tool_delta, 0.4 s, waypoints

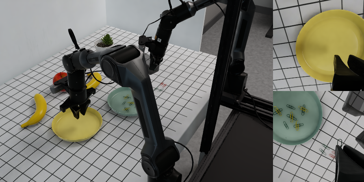R 69 673 1084, -26 96 3, 7 -1 100, 9. L -203 721 840, -6 100 6, 67 -1 75, 21. Camera 776, 0 59 81, 100 -1 0

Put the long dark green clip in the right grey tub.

R531643514494489508491 L469635494501499455499
